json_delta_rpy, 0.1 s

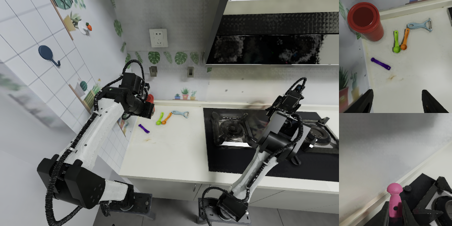R 521 -620 167, 69 -69 -22, -70 -71 2, 18. L 338 154 239, 51 -12 -85, -23 -97 0, 67. Camera -84 -16 718, 65 9 -75, 8 -100 -4

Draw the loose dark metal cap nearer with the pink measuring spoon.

{"right": {"grip": 0.00}, "left": {"position": {"x": -0.5, "y": 0.1, "z": 0.0}, "grip": 0.72}}
